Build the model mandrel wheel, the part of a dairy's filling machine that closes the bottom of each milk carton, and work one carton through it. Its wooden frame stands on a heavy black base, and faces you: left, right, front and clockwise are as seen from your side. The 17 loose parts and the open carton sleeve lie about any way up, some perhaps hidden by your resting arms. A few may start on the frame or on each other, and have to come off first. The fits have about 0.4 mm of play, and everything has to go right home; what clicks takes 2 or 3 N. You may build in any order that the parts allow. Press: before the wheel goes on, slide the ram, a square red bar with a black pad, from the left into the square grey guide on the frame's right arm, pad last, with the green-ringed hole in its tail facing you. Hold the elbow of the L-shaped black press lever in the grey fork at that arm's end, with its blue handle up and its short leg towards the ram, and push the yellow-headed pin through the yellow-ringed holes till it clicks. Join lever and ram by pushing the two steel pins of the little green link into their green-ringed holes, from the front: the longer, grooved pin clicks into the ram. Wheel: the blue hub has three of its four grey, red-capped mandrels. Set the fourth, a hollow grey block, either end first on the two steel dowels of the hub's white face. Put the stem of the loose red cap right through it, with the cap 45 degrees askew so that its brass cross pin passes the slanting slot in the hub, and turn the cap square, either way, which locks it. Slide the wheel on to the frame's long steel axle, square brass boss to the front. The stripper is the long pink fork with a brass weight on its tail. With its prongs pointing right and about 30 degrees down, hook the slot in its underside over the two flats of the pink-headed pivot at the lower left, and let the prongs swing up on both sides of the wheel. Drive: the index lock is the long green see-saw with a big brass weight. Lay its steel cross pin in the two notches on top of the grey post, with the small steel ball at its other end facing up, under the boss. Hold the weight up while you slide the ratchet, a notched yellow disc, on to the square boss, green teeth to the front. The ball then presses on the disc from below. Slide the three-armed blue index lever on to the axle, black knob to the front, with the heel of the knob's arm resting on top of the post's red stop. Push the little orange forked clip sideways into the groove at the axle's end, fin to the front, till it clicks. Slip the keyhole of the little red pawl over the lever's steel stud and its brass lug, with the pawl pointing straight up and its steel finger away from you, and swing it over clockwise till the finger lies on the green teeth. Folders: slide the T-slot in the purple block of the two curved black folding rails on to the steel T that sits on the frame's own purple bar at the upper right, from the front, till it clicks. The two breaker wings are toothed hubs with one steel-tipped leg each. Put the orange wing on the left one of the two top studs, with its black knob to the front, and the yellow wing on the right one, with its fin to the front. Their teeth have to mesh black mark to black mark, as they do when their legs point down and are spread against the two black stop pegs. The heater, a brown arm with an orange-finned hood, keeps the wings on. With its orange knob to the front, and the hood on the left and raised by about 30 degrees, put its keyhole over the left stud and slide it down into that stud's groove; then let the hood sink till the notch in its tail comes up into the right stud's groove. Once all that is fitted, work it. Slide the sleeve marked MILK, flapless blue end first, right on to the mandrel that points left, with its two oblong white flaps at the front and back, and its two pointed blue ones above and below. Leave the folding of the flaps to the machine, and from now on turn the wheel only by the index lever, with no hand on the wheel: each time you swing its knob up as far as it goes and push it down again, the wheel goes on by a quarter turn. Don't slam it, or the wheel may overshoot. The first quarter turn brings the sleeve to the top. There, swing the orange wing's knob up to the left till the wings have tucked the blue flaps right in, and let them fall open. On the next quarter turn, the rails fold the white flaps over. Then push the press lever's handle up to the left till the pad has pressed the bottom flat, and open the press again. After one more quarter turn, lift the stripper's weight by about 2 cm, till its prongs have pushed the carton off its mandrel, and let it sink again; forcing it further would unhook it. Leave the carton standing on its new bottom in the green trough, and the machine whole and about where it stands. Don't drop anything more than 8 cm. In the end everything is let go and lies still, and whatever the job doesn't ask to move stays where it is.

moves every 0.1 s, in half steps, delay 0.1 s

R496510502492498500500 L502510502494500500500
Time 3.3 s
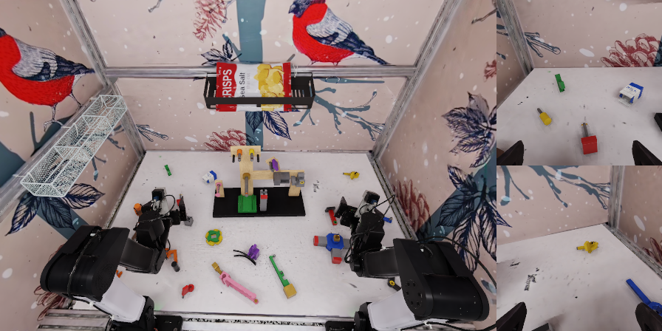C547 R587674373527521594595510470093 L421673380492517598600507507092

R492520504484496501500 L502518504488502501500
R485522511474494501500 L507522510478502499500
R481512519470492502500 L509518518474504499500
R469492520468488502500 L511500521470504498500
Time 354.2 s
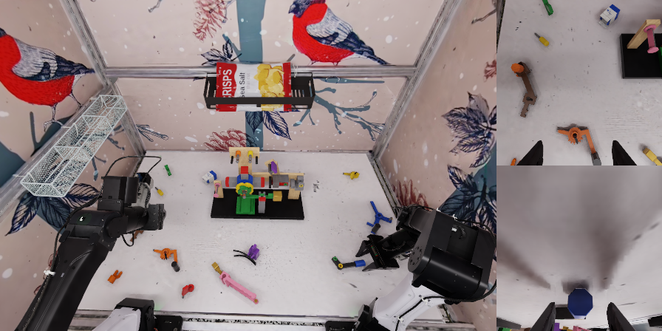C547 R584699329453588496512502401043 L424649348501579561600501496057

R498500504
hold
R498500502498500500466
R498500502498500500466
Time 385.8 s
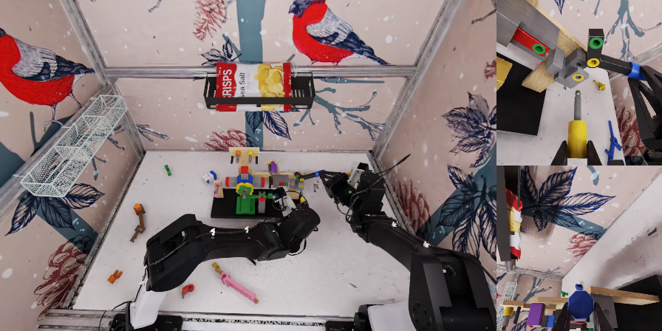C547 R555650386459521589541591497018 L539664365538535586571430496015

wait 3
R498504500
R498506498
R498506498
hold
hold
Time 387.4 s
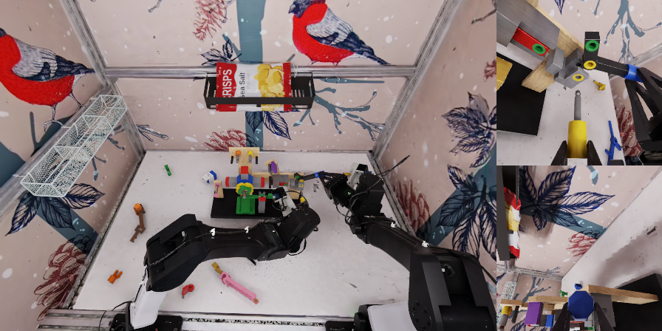C547 R554651386459521588541591497018 L539664365538535586571430496015

R500504500
R500504500
R500506500
R500510500
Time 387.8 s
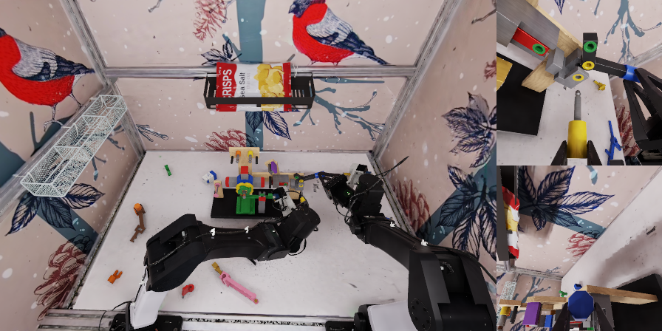C547 R554652386459521589541591497018 L539664365538535586571430496015

R502510500
R500510500
R500506500
hold
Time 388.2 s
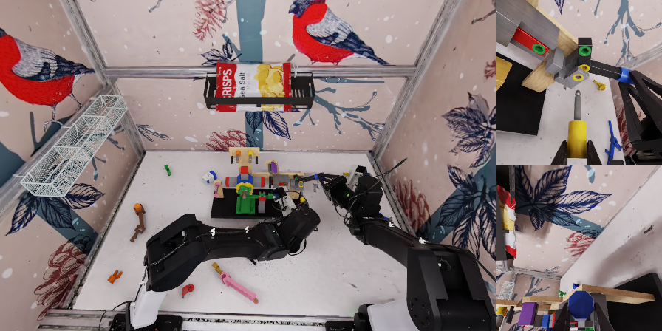C547 R554654386459522588541591497018 L539664365538535586571430496015

hold
hold
hold
hold
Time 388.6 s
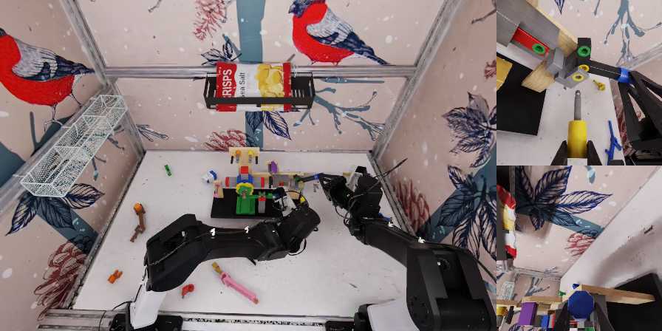C547 R554654386459521589541591497018 L539664365538535586571430496015

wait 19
R500502500
R500502500502500500490
R500508500
R500512502
R500512502
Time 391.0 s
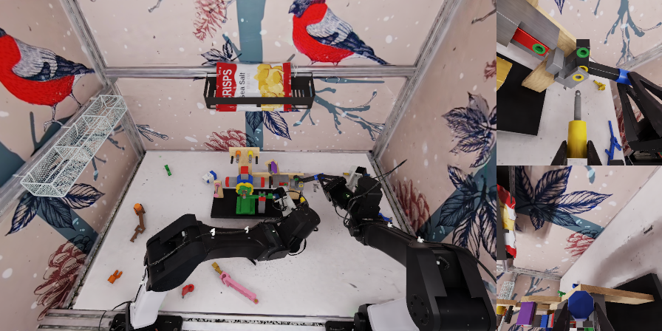C547 R554655386459521589541591498018 L539664365538535586571430496015

R500510502
hold
hold
R500496502
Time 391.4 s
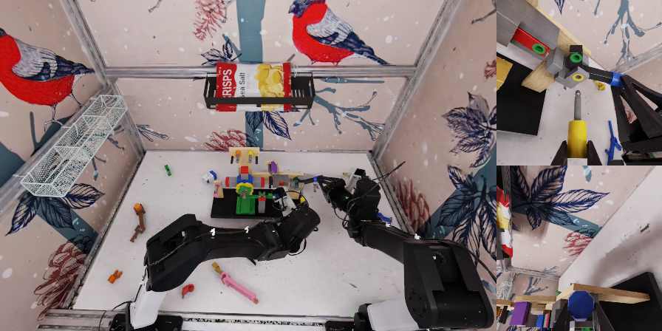C547 R554657386459521589541591497018 L539664365538535586571430496015

R500496500
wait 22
L502502502498502502490
L502502506
L505502512496504502490
L505502518
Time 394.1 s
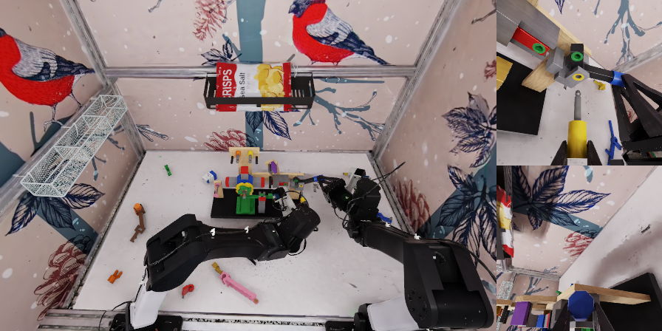C547 R554656386459521589541591498018 L539664364539535585571430496015

L507500516
L505496520
L503494522
L503492522
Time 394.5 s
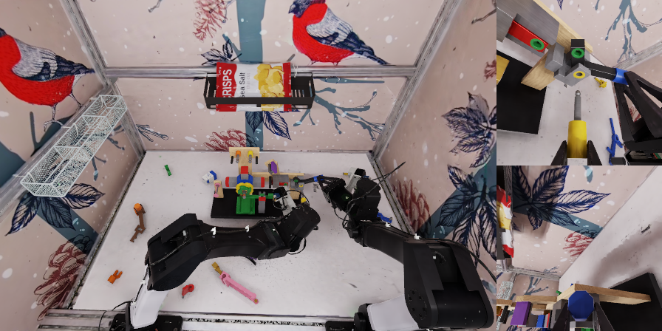C547 R554656386459521589541591498018 L540665365540536584572430496015

L503494520
L503494516
L503494512
L503492512
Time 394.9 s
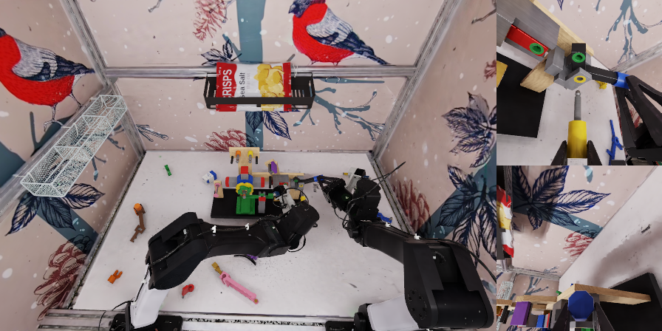C547 R554656386459521589541591498018 L540665366540537584571430497015

L503492512
L503492512
L503492512
L503492512
L501494510
L500498504
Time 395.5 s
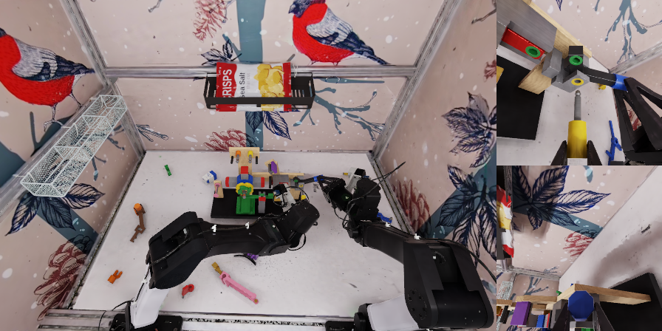C547 R554656386459521589541591498018 L540664368540536584571430496015

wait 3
L502500500
L500500502
L500500504
L498500508
L496500508
L496498508500498500490
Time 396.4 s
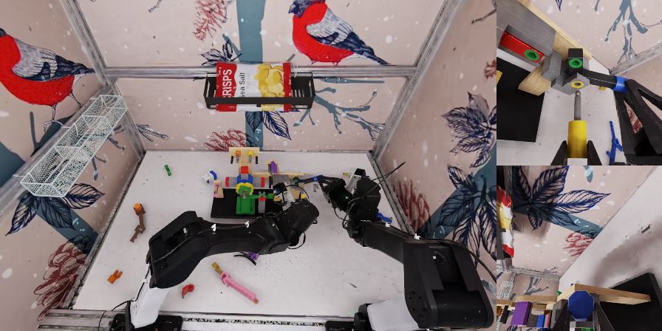C547 R554656386459521589541591498018 L540664368540537584572431496015

L498498504
hold
hold
hold
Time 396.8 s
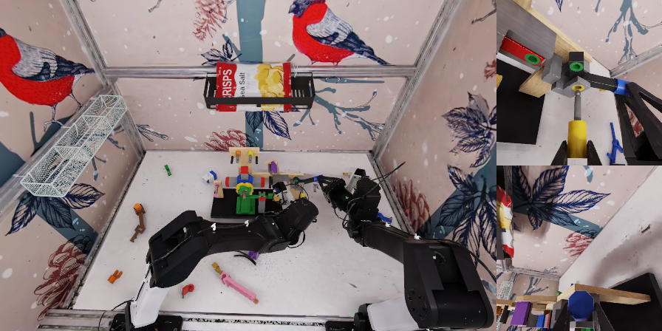C547 R554656386459521589541591498018 L540664369540537584572431496015

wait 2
L500500502
L500500504
L498500506
L498498508
L496498508
L499498510
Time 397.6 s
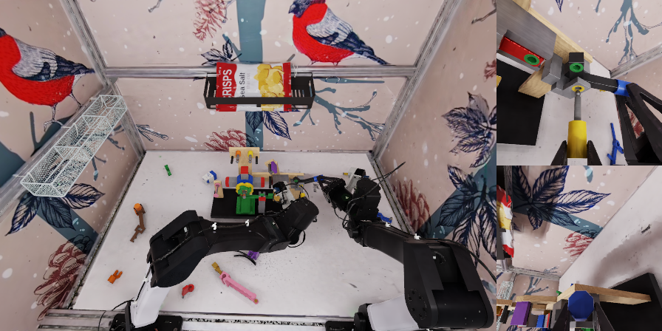C547 R554656386459521589541591498018 L540664370539537584572431497015

L499500510
L501500510
L501500510
L500500508
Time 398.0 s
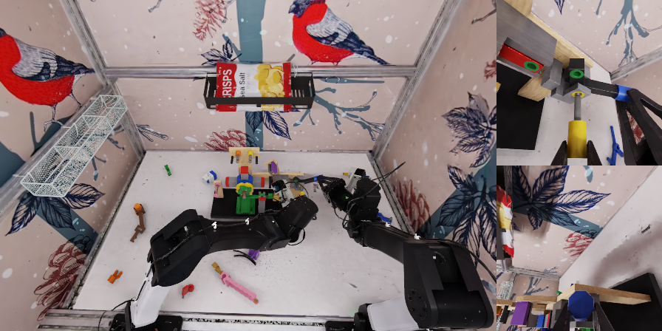C547 R554656386459521589541591498018 L540664371539537585572430497015

L500502508
L500502506
L500502504
hold
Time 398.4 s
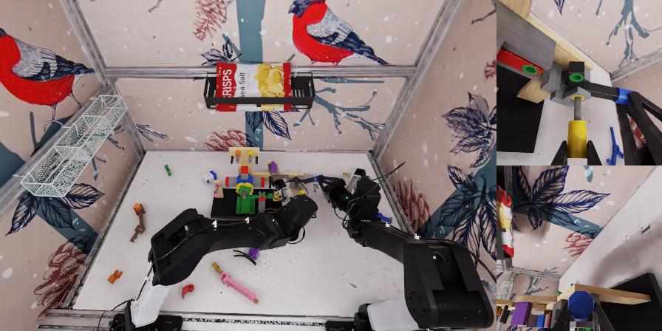C547 R554656386459521589541591498018 L540664372539537585572430497015

hold
L498500504
L496498506500498500490
L493496510502496500490
L491494515502494498490
L489494515502494498490
L485492519504492498490
L483490523504490498490
L481490523504490498490
L482490529504490496490
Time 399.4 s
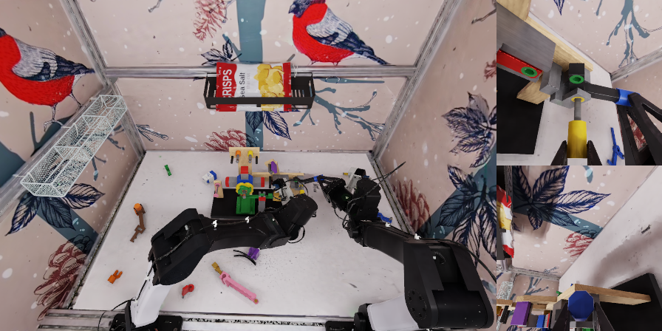C547 R555656386459521589541591498018 L540664373539537585572430497015

L480490533504490498490
L480490537504490498490
L480490539506490498490
L482490535506490498490
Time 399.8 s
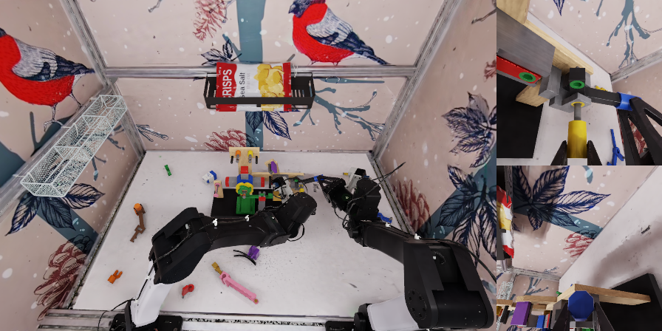C547 R555656386459521589541591498018 L540664374539537584572430497015

L482488541506490498490
L482488547504488496490
L480488545504488496490
L480488537504490498490
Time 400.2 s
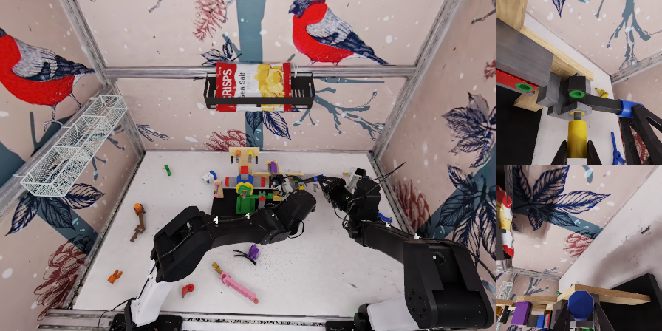C547 R555656386459521589541591498018 L540664377539536585571430497015

L480488533504490498490
L480488531504490498490
L480488531506490498490
L480488529506490498490
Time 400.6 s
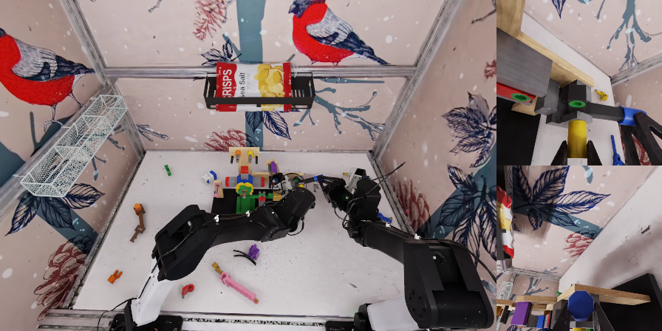C547 R555656386459521589541591498018 L540664378539537585571430497015

L480488529506490498490
L480488529506488498490
L480488529504488498490
L480488529504488498490
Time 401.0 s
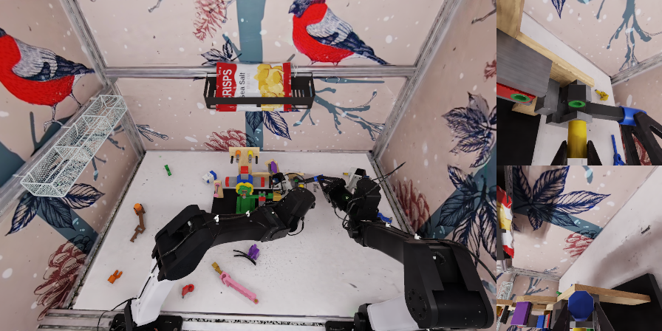C547 R555656386459521589541591498018 L540664378539537585572430497015

L480488529506488496490
L480488529506488496490
L480488529506488496490
L480488529506488496490
L483490523504492496514
L487492519504492498505
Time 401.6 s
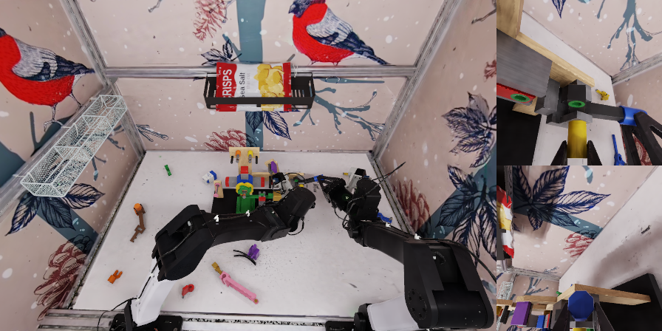C547 R555656386459521589541591498018 L540664378539537584572431497016

L489496515502494498500
L500498502502498498500
L505504490500502500500
L509506485498504502500
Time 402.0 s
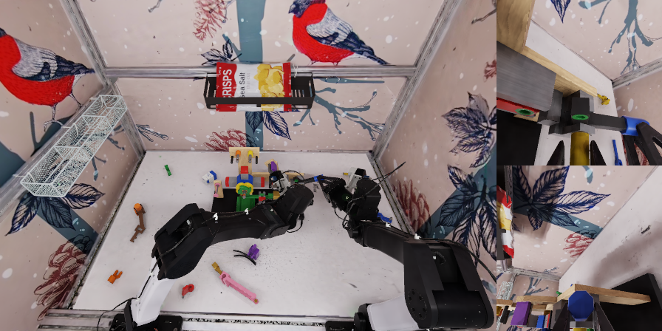C547 R555656386459521589541591498018 L539663381537537585572430498020

L507506488498502502519
L506506492500502502519
L506506492500502500511
L506504492
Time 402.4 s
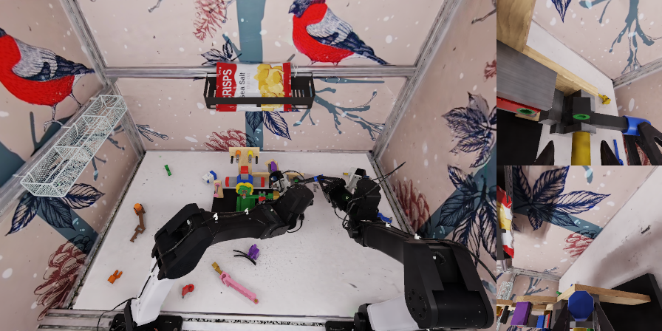C547 R555656386459521589541591498018 L539663381537537585572431499038

L506504492
L506504492
L506504492
L506504492
L506504492
L506502492
L504504494
L504504494
L502504496
L502504496
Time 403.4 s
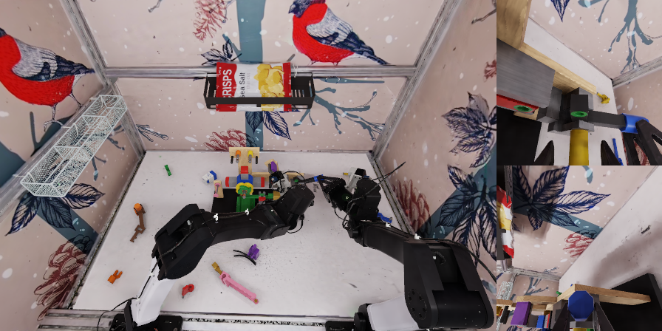C547 R555656386459521589541591498018 L539663380538537585572430498038

L502506496
L502504496
L502504496
L502504496
L500504496
L500504496
L500504496
L500506496
L500506496
L500506496
L500506498
L500506498
L498506498
L498504498
L498504498
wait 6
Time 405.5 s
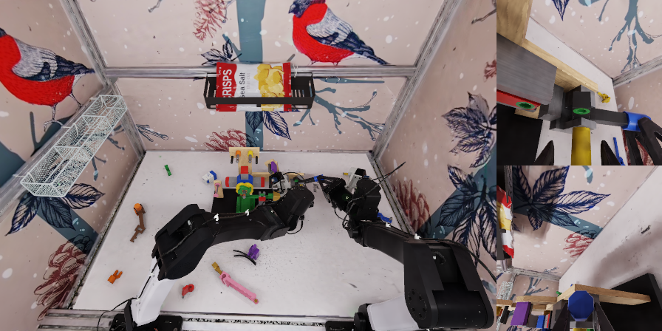C547 R555656386459521589541591498018 L539664380538537585572431498038

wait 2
L500496492
L497494486
L484486469500500502500
L474472457500498502500
L444448459500498508500
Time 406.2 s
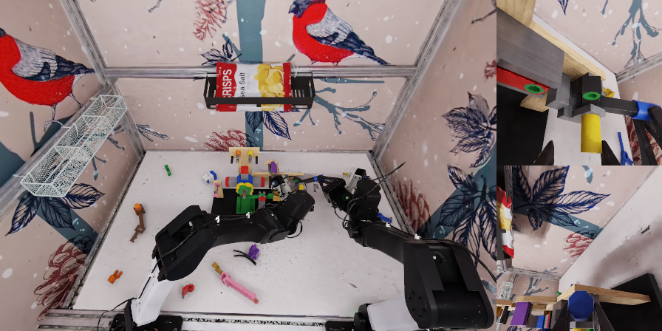C547 R555656386459521589541591498018 L539667377538539584574432498038

L416436464499496518500
L387424478497494524500
L369420487499494528500
L355430486498494534500
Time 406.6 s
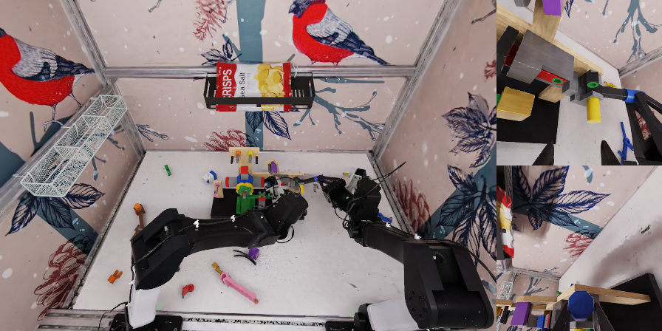C547 R555656386459521589541591498018 L529659369537542583578437497038

L345446486496496538500
L345462476492496540500
L346474468490498541500
L343486456488500541500
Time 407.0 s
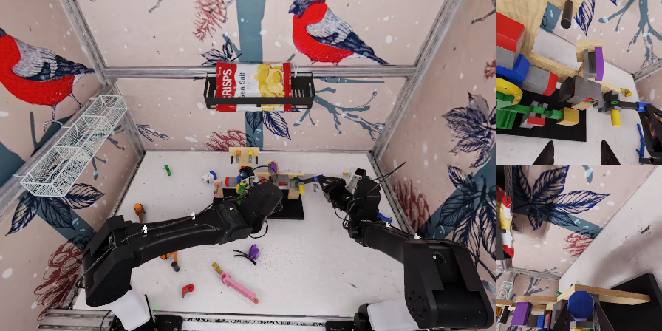C547 R555656386459521589541591498018 L508649367529548583586449499038

L339494450488502543500
L337502443486504543500
L339506440486504541500
L350514468484500533500
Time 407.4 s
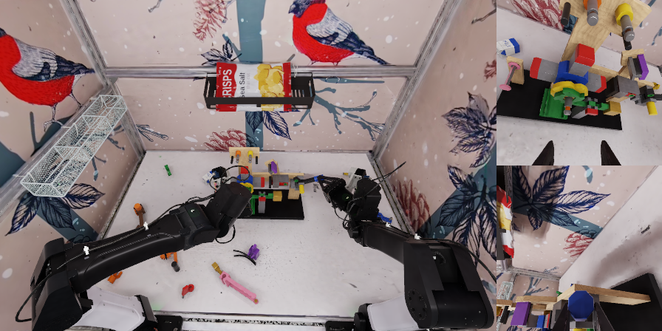C547 R555656386459521589541591498018 L485646359521555581593464501038

L360522495483496525500
L366530541481488515500
L371536567480482507500
L372532577484480499500
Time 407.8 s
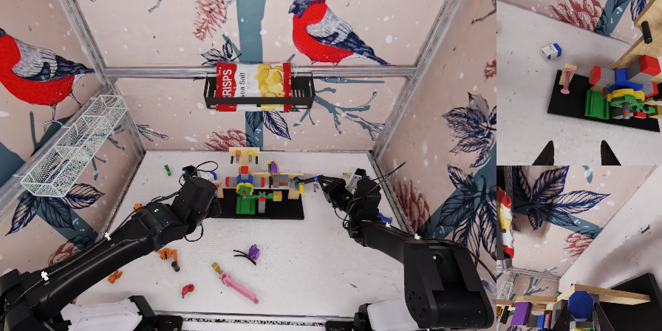C547 R555656386459521589541591498018 L461648362509562578596473510038

L376530577486480495500
L374520573493480488500
L372510571501478484500
L384502584515468473500
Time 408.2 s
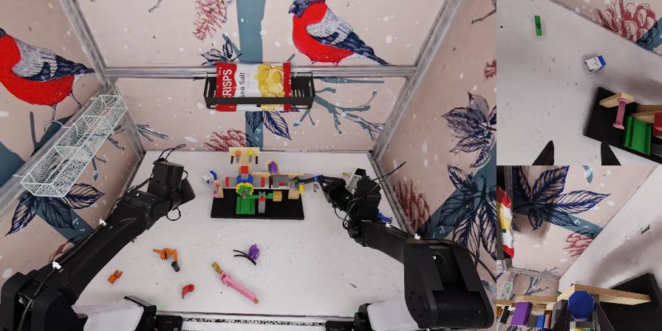C547 R555656386459521589541591498018 L437654375497569573591472530038

L401502599524458465500
L432516620535450450500
L453524635543440438500
L463530634552436427500
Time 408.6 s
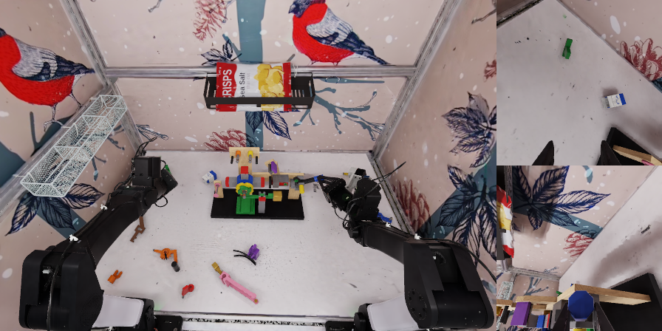C547 R555656386459521589541591498018 L421660389490565575577457547038

L461528632558432423500
L454528615560432423500
L451528603560434425500
L452524579555444433500
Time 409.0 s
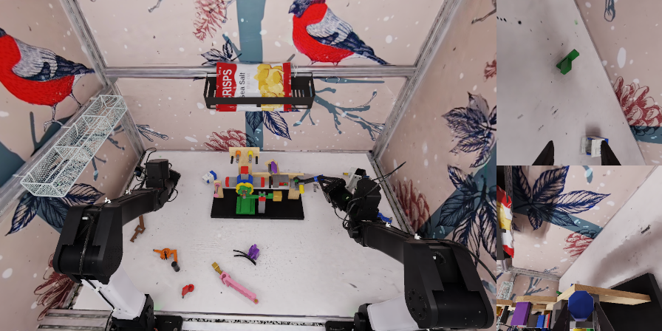C547 R555656386459521589541591498018 L417674407486556582541428556038

L455520560547450441500
L460508542542460454500
L464500532536466460500
L467500524532472466500
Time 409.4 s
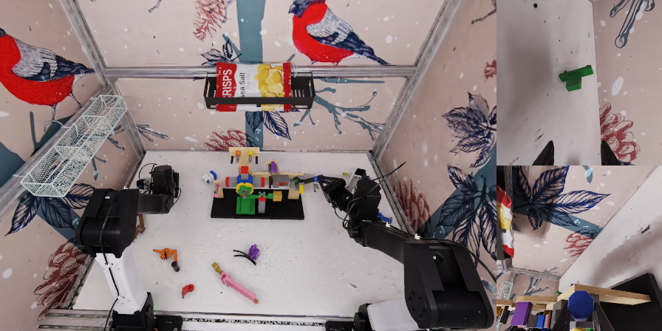C547 R555656386459521589541591498018 L413683415480546587509413548038

L467502520528474468500
L467510516524476471500
L469514514523478473500
L467518522519480477500
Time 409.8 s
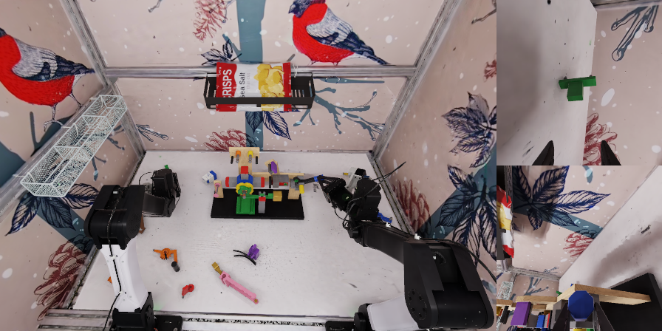C547 R555656386459521589541591498018 L411686418478540589492408539038

L468520530515484483500
L468512536511486487500
L470496542512490491500
L476480533512492495500
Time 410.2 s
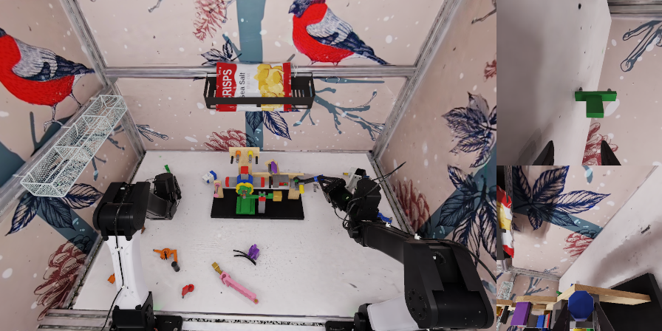C547 R555656386459521589541591498018 L408693420476539589483408536038

L479478523510494497500
L483484513508494498500
L485488511506494498500
L485488511506494498500
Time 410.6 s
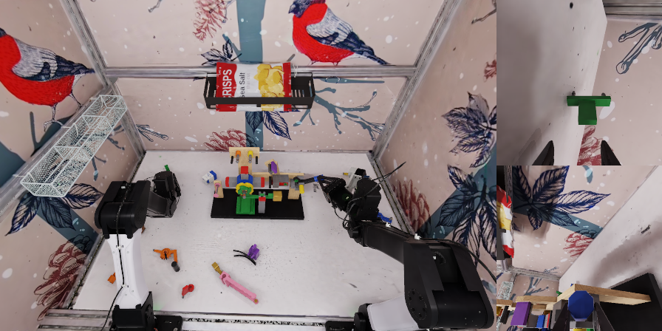C547 R555656386459521589541591498018 L408691423475537589483407534038

L485488511506494498500
L485488511506494498500
L485488511506494498500
L485488511506494498500
L485488511506494498500
L484490509504494498500
L488492505
L494496502
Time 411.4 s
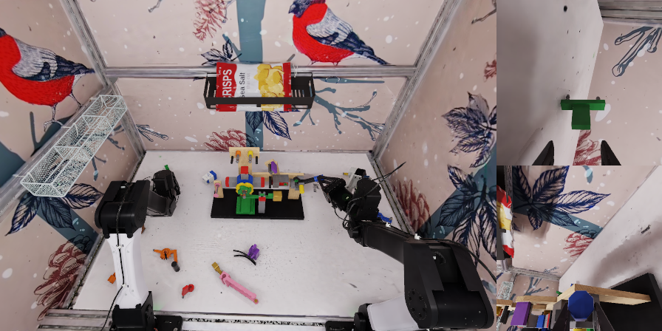C547 R555656386459521589541591498018 L406690424474536590481407531038

hold
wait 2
L496502508
L497506514500500502500
L493514524
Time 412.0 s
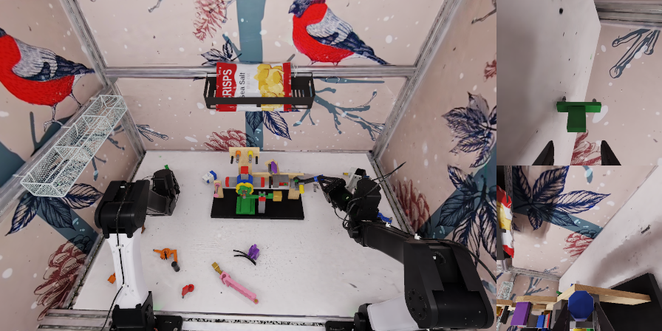C547 R555656386459521589541591498018 L406689425473535590481407530038

L491520526
L491518526
L493512518
L495512514
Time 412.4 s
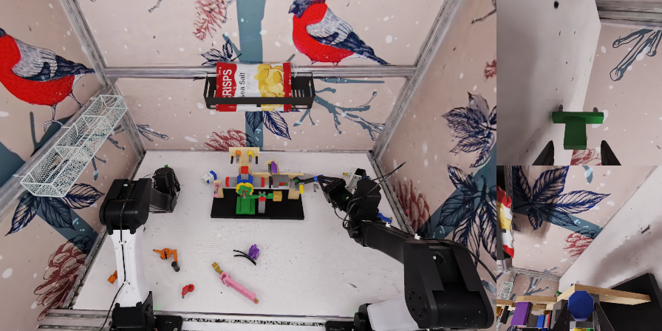C547 R555656386459521589541591498018 L404691430472533590480406529038

L497514512
L497518512494502502500
L497520512494502502500
L496518508494502502500
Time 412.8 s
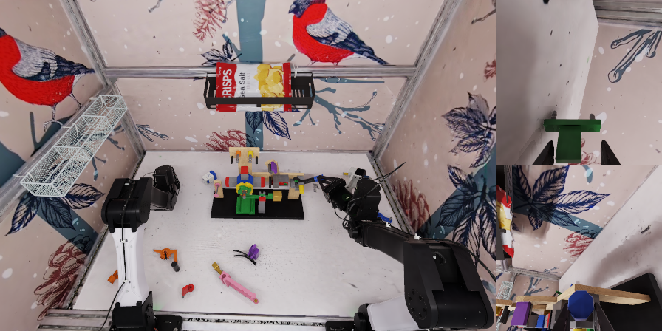C547 R555656386459521589541591498018 L404691432472532590480406528038

L496516506494502502500
L498514506494502502500
L500512504494502502500
L500514500494504502500
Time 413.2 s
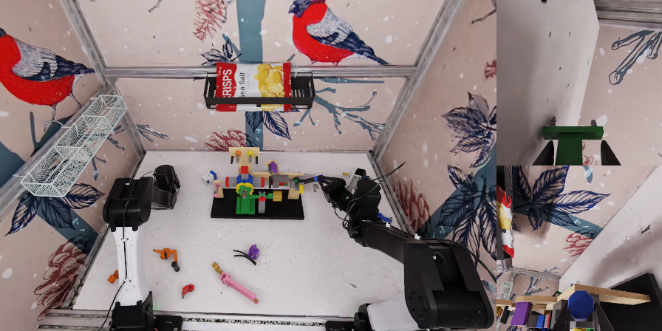C547 R555656386459521589541591498018 L403692434471532590480406527038

L500514498494502502500
L502514496494504502500
L502514498494504502500
L502514498494504502500
L502512498494504502500
L502512498494504502500
L504512498494504502500
L504512498494504502500
L504512498494504502500
L504512498494504502500
L504512498494504502500
L504512498494504502500
L502510498
